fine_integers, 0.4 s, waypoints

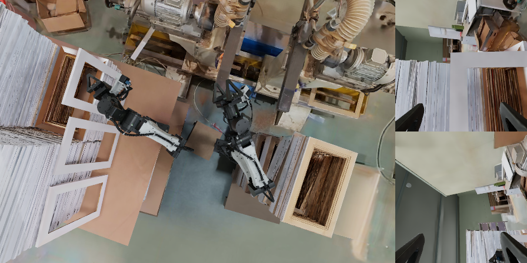R 242 -51 462, 77 59 22, -2 37 -93, 93. L 122 449 408, 61 77 -18, -2 -22 -98, 93. Camera 5 10 1349, 3 -2 -100, 28 -96 3
24218,-5111,46197,-11153,7856,-5108,9341,12236,44893,40769,-17228,4863,-5765,9324

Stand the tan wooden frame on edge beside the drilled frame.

24600,-4859,44578,-11650,8116,-5179,9400,11488,44784,41404,-17240,4502,-5442,9400
